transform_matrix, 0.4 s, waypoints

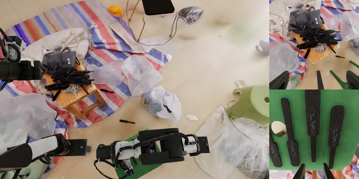R -24 24 -77, 0 0 -100, -43 90 0, 28. L 273 353 312, 49 -2 -87, 0 -100 2, 94. Camera -33 -48 837, 38 0 -92, -2 -100 -1
right matrix: -0.901 -0.434 0.004 -0.024 -0.434 0.901 -0.002 0.024 -0.003 -0.003 -1.000 -0.077; gripper: 0.028
left matrix: 0.874 -0.004 0.487 0.273 0.005 -1.000 -0.016 0.353 0.487 0.016 -0.873 0.312; gripper: 0.094

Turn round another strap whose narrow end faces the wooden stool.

right matrix: -0.901 -0.433 0.006 -0.050 -0.433 0.901 -0.003 0.006 -0.004 -0.005 -1.000 -0.086; gripper: 0.029
left matrix: 0.874 -0.004 0.487 0.273 0.005 -1.000 -0.016 0.352 0.487 0.016 -0.873 0.312
